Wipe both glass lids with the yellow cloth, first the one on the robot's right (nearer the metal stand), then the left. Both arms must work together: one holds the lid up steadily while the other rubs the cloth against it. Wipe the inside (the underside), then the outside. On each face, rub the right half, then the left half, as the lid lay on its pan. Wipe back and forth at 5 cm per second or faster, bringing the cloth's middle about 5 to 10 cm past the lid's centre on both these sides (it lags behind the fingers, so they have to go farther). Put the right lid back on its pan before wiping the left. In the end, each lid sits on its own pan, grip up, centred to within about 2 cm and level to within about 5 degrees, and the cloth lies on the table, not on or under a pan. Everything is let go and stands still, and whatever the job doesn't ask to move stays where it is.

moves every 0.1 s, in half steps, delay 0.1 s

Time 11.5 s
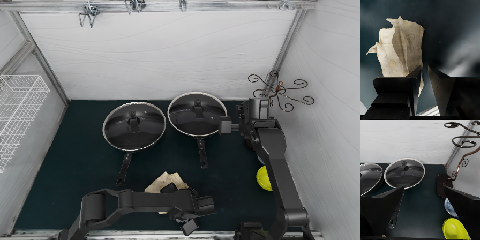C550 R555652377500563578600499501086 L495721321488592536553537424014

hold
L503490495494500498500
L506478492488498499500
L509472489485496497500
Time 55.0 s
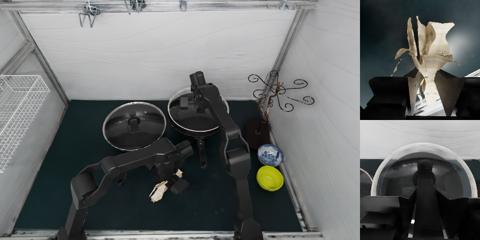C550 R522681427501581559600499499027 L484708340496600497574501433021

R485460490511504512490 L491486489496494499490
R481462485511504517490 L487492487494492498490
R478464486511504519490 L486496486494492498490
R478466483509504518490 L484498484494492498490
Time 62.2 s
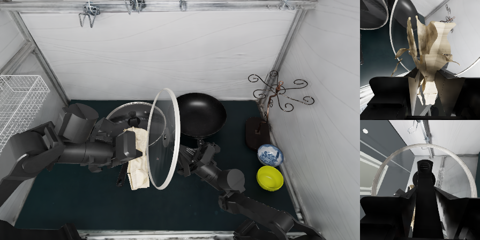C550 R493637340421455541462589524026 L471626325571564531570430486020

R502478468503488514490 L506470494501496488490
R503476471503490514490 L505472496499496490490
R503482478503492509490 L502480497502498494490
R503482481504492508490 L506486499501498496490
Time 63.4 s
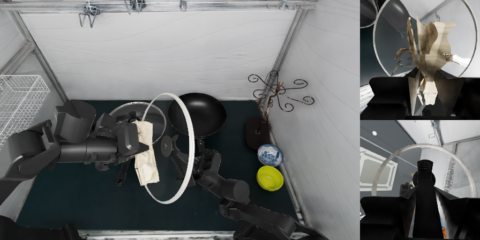C550 R495633329423444530447583518026 L476618324576555533562422487020

R503492492 L507506504
R503490492 L508506503
R503490492504498505490 L506504502
R506488492504498505490 L506506502
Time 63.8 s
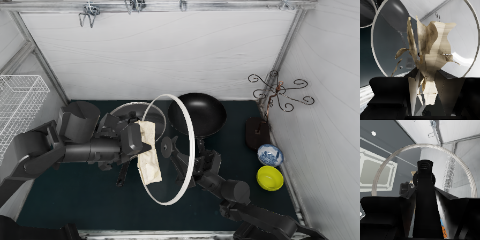C550 R495633329422445530447583517026 L478620325576555533562422487020

R504490493 L505506503
R503492492 L505506503
R503492492 L506504502
R504490491502496504490 L507506504
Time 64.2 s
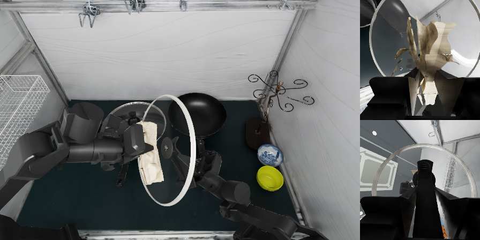C550 R495633328423444530447583517026 L479621326576555533562422487020

R504490493502496504490 L508508503
R503490492 L505504503
R502492494 L503504502
R502490494
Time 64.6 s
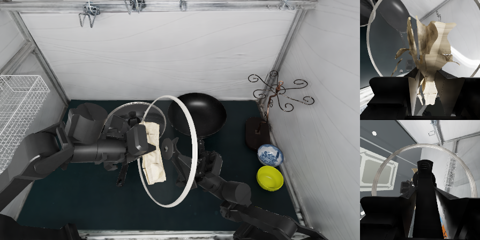C550 R495633327422444529446583516026 L480622326576555533562422487020

R503490495
R503490495
R502492497
R501494496
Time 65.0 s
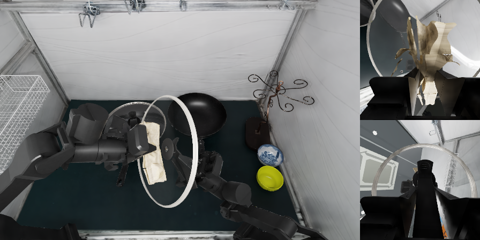C550 R495633327423443528445582517026 L480622327576555533562422487020

hold
hold
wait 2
L502512504499498502490
L503522507
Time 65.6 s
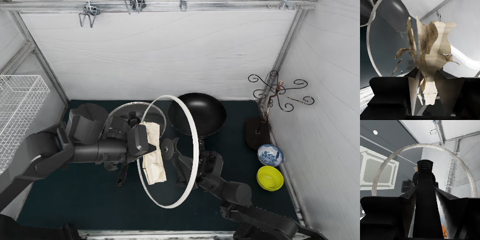C550 R495632327423443528445582517026 L480623327576555534562422488020

L502528511501498503490
L502528511
L502528511501498503490
L502528511
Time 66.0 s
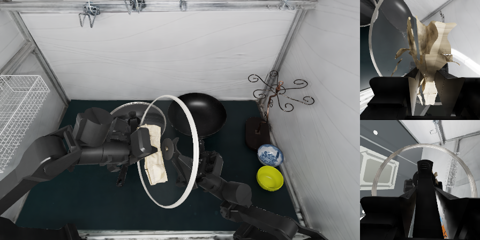C550 R495632327423443528445582517026 L481628329575557535563423489020

L501526510499498504490
L502528511
L493526507
L487526506499498504490
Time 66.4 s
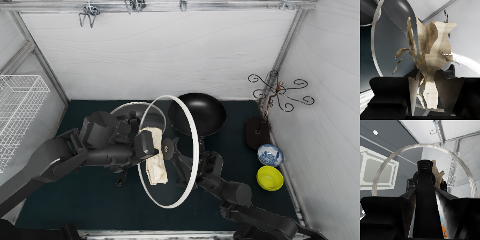C550 R495632327423443528445582517026 L481633330573558535565424489020

L482526505498498506490
L482526505
L482528505499498504490
L483526503499498504490
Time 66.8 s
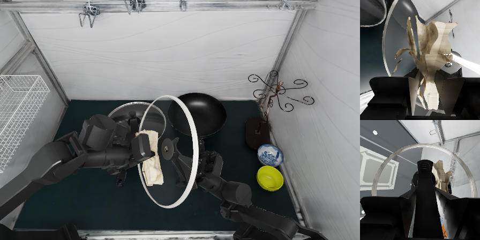C550 R495632327423443528445582517026 L477638331572560535567426491020

L481526504498498506490
L485520504
L502502501
L514486497501502498490
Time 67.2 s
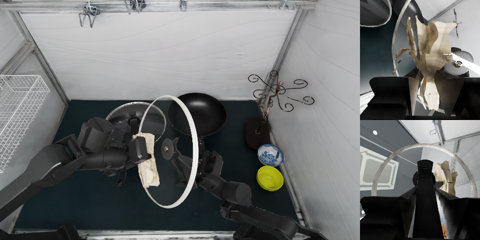C550 R495632327423443528445582517026 L474642332570562536568428491020

L519480496501502496490
L521480497
L522478496501502496490
L522478496
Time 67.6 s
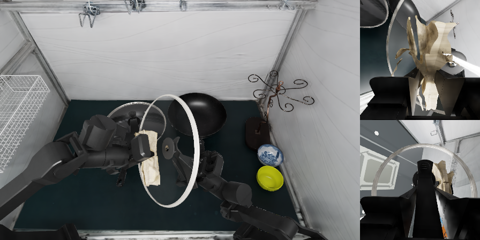C550 R496632327424442528445581517026 L477638332571560536567427491020

L522476496501502496490
L523478494501502496490
L507496497
L491514503499500502490
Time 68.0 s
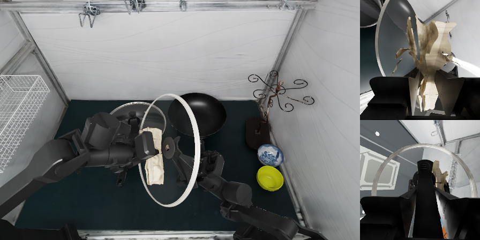C550 R496632327424442529444581518026 L481634331572559536566425489020

R497504501 L483524503
L481524504498498506490
L481524504498498506490
L479524506
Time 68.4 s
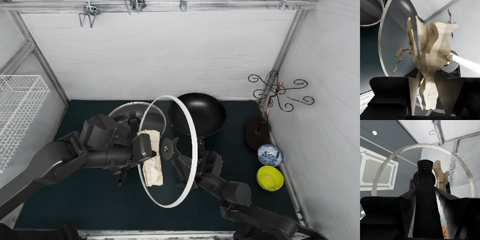C550 R495633327423443528446582516026 L479637331573559535566425490020

L482526505499498504490
L481526504498498506490
L496508502501500503490
L511490498
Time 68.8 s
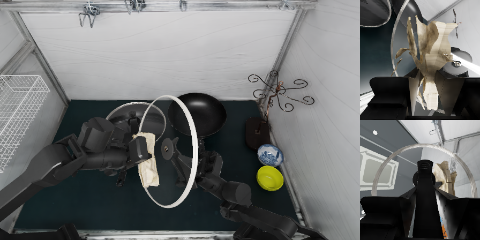C550 R495632327423443528445582517026 L474642332570562536568428491020

L519478496501502496490
L521476497
L521478497499502494490
L522476496
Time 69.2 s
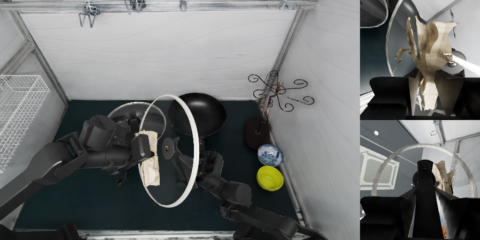C550 R496632327423442528445582517026 L477639332571561536568427490020

L522476496501502496490
L521476494
L519476496501502496490
L521476494
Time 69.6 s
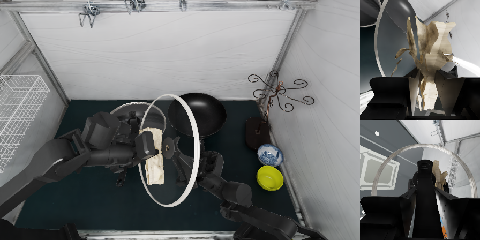C550 R496632327424442529444581518026 L481634331573559536566425490020

L521474494502502494490
L522474496502502494490
L523474494501504496490
L522478496501502496490
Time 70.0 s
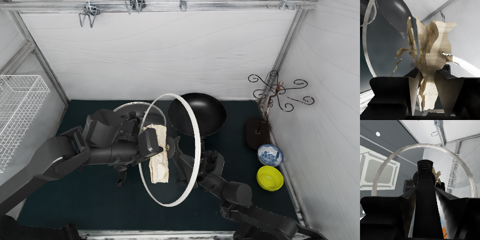C550 R496631327425441529444581518026 L485629330575556536563423488020

L519476496
R497504498 L521476494501502496490
R497504498 L521472494499504494490
L519474493499502494490
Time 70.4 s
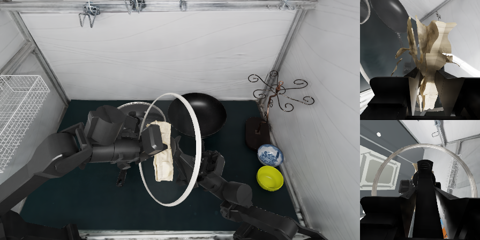C550 R497631327425441529444581518026 L488624329576554535561422487020

R496504499 L519474493501502496490
R497504501 L519474493501502496490
L519474493501502496490
R496504499 L517474492501502496490
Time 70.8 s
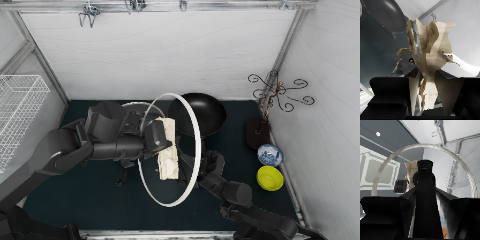C550 R496631327425441529444581518026 L491619328579551535558420486020

R496504499 L516476494501502496490
L516474494
L516474494501502496490
L516472494502502494490
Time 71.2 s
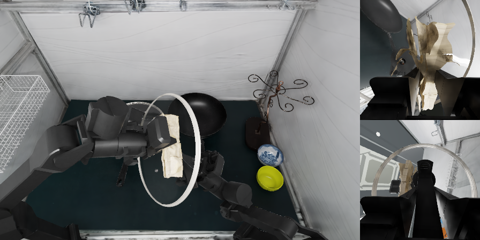C550 R496631327424441529444581517026 L494614327580549534556419485020

L516472494502502494490
L517474492
L506496499
L495516504499500502490
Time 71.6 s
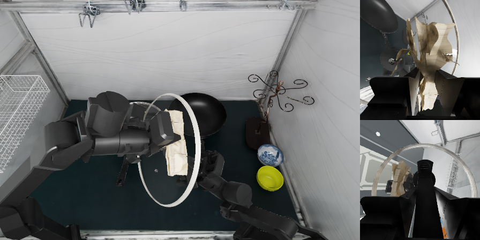C550 R496631327424441528444581517026 L497609326582546534554417484020

R501504503 L493530507
L488530507498498506490
L490532508498498506490
R501496498 L488532507498500506490
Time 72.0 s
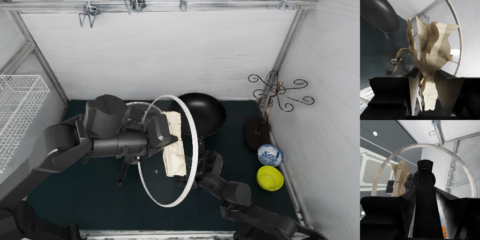C550 R495633327423443529445582516026 L495612326581547534554417485019

R501496498 L488534507498500506490
L490534508498498506490
L499512504
L511492498500500500490
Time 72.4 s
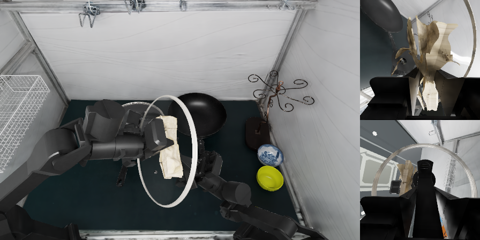C550 R495633327423443529445582516026 L492617327580549534556418485019

L517482497
L515478496499502497490
R499504502 L515478496499502497490
R498504499 L515474496501502496490
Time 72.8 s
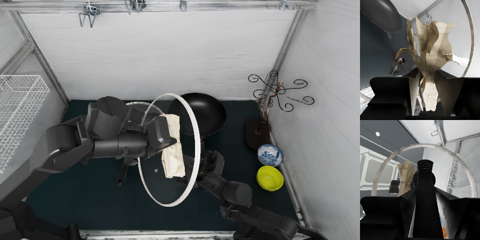C550 R496631327424441529444581517026 L494614327580549534556418485019

L516474494
R499504502 L514472493501502496490
R499504502 L506492499
L496512502500500500490
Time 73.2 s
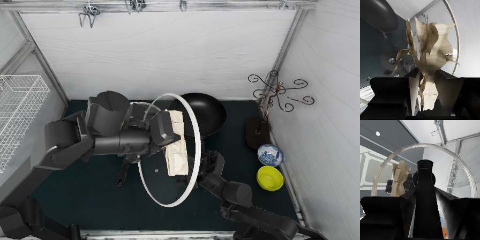C550 R496631327424441528444581518026 L497609326582547534554417484019

L492520504
L492518502499498504490
L494514501
L493510500
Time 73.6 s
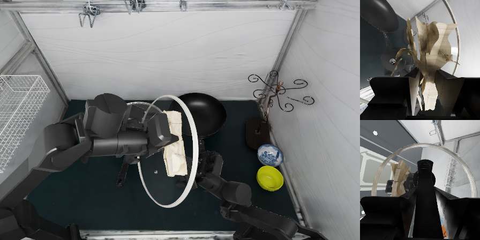C550 R495633327423443528445582516026 L495611326582547534554417484019

L490510501
L491508499
L490506501499500502490
L488504499
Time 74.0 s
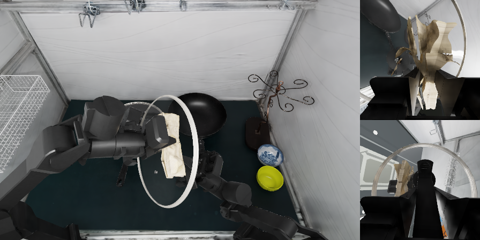C550 R495632327423443528445582517026 L494613326581548534555418485019

L489502498
L491504499501500503490
L490502501
L490500501
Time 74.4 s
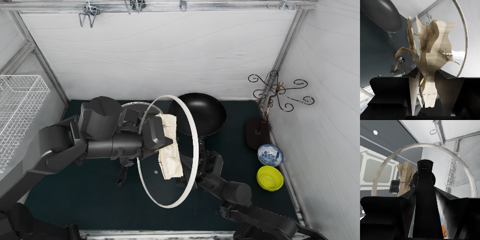C550 R495632327423443528445582517026 L492613326580549534556418485019

L490502501
L491504499
L491504499499498502490
L491502499
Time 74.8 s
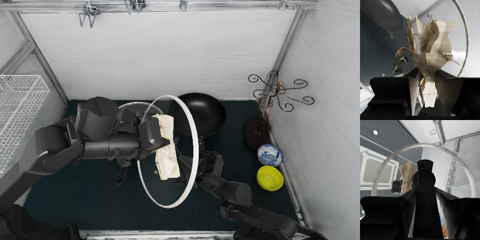C550 R495632327423443528445582517026 L490614326580549534556419485019

L491500499
L491500499
L496502499
hold
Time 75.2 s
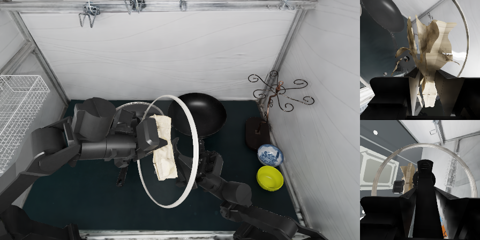C550 R496632327423443528445582517026 L488614325580550534557419486019

hold
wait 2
R497500505503504499490 L489500498501500503490
R494500513505510496490 L475500498
R492498516506512494490 L470498494
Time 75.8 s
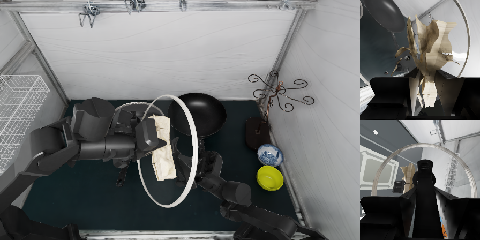C550 R495632327423443528446582519026 L487614325579551534558419486019

R493498514504512493490 L470500494
R493498514504512493490 L472502496501500503490
R494498513504510493490 L472500496
R494496516507512493490 L472500496501498503490
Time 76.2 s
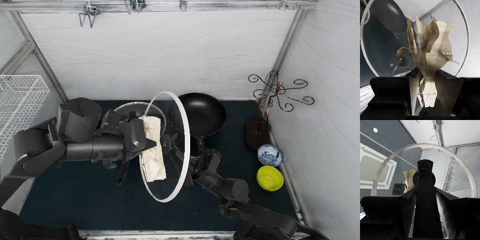C550 R494632330423445533452584526026 L481614324579551534558420486019

R495496518508516491490 L471500500502498504490
R496498524511520488490 L473500504505498503490
R498498528512522486490 L473496508508498503490
R500496529512524486490 L473496511509498501490
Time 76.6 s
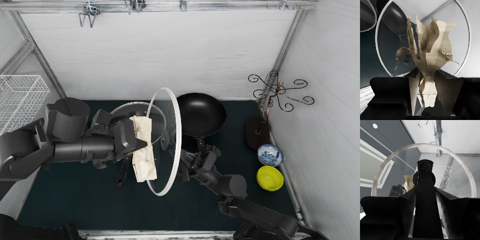C550 R493632335423449538462585536026 L475614325577552537560421485019

R500494529512524486490 L474498514509498501490
R499496531513526484490 L474498514511496502490
R500496529513524484490 L475496512511496502490
R503496528512524482490 L475496512511498502490
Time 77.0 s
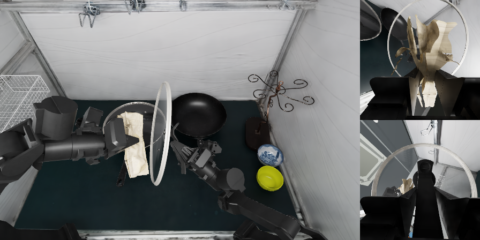C550 R493632341425454547478585548026 L470613327576550541561423481019

R504498529512522482490 L476496515511498505490
R503498531509522482490 L477498513513498506490
R503498531511522481490 L475496512513498506490
R504496529512522479490 L474498514512496503490
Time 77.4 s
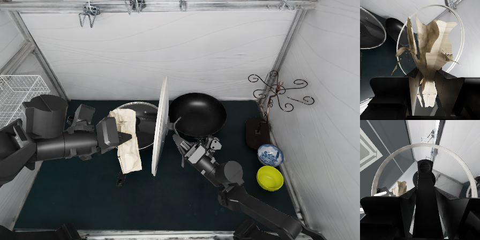C550 R493632347427460555497583556026 L465612330574549546564427476019

R503500528512522479490 L474498514512496503490
R503498528511524476490 L474498514511496505490
R504496527512524474490 L474498514511496505490
R504500529512522472490 L476498515509496504490
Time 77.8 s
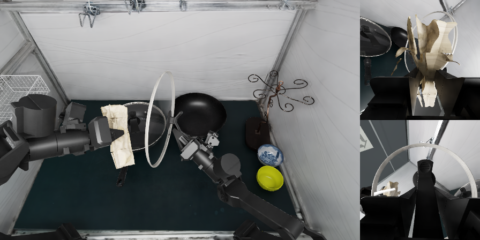C550 R494632352430466562517578561026 L460612333572547552566430472019

R504502529512522472490 L477498516511496505490
R504498529513522470490 L479500517510496507490
R503502528512522467490 L479500520510496507490
R502500526512520464490 L483502522510496507490
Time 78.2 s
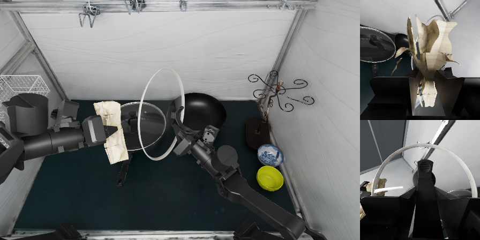C550 R495633359434477571545564562026 L454611336568546557570435469019

R502504526510518463490 L486504522510496507490
R501504524510516463490 L491502521510500507490
R499506523512514464490 L493504524510500507490
R497504519513512463490 L499506526509502508490
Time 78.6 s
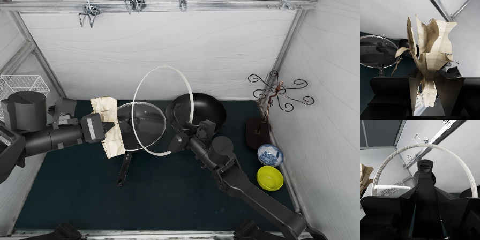C550 R495634364438487577564548560026 L452612340565545561572440466019

R494504516511510462490 L502508526506504509490
R492504512509508461490 L506510523507504512490
R493506510509506461490 L506508523508504510490
R492506504511504459490 L510508521507506512490
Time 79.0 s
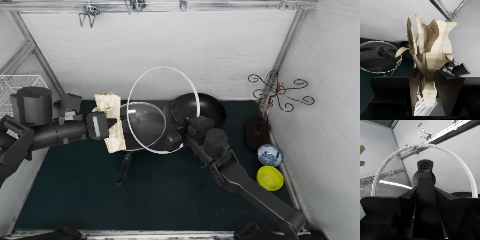C550 R494636367441499581579521558026 L452613346564545562575447461019

R493508503509504461490 L510510521507508512490
R494504501509504461490 L513510521507508512490
R497504498509502461490 L513510521507508512490
R499504497512500460490 L514510522507508512490
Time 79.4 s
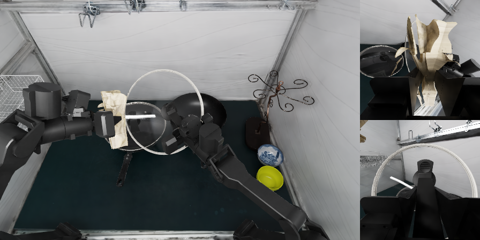C550 R493638368444511582582494557026 L454615350564548561577455455019

R499504494512500460490 L514510519507508512490
R501504496509500461490 L515510517506508509490
R502502494509498461490 L515510517506508509490
R504502493511498459490 L517512518505510511490
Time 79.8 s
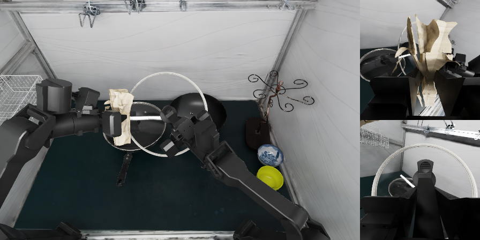C550 R493639367447519582577471557026 L456617353563550559577462450019

R503502492511496459490 L518512517505510511490
R506500492509496461490 L518510517506510509490
R508502491509496461490 L518510517506510509490
R508500488509494461490 L516510516506510509490
